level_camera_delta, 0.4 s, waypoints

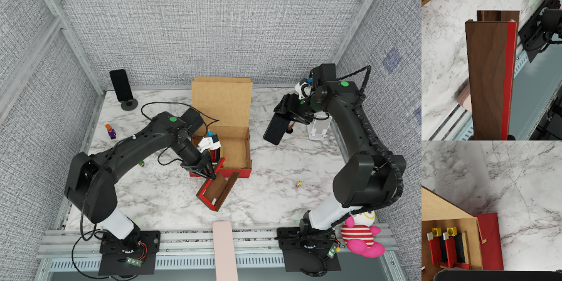R 266 635 532, -39 83 40, 87 48 -14, 73. L -3 681 309, 60 71 -37, 60 -70 -37, 18. Camera 856, 0 84 55, 100 0 0

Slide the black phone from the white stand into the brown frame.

R433518461475498527459 L500500500500500500482
